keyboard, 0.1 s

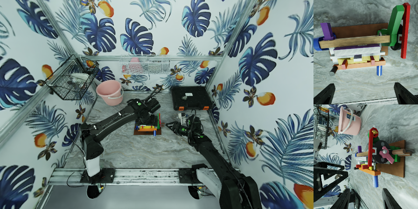R 88 644 328, -79 39 47, 47 88 6, 50. L -58 628 340, 6 98 20, 100 -5 -5, 92. Camera 808, 0 78 63, 100 0 0

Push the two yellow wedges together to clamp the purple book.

L> f5 w1
